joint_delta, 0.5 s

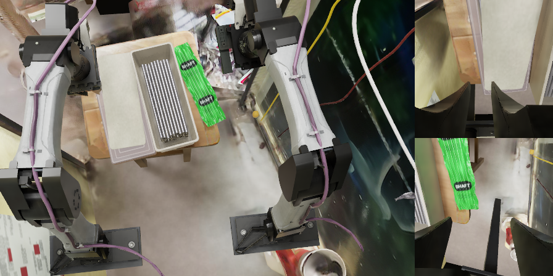R joints 7 108 104 -65 -8 1, 394 -154 181, 33 18 -93, 17 -98 -13, 73. L joints -4 109 100 -69 2 -7, 371 196 151, 21 -4 -98, 5 -100 6, 25. Camera 58 0 1028, 19 -7 -98, -10 -99 5

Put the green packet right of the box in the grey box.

R535592536550468528499 L494586500537509479499
